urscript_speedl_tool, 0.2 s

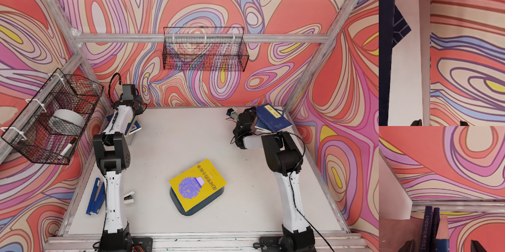R 355 688 670, 58 2 81, 2 -100 2, 47. L -288 676 718, -7 65 75, -7 -76 65, 32. Camera 798, 0 77 64, 100 0 0

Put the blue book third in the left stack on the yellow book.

speedl(in_tool([-0.001, -0.003, 0.004, 0.02, -0.02, 0.01]), a=5) # right
rq_move(249) # right
speedl(in_tool([0.000, 0.000, 0.000, 0.00, 0.00, 0.00]), a=5) # left
rq_move(167) # left
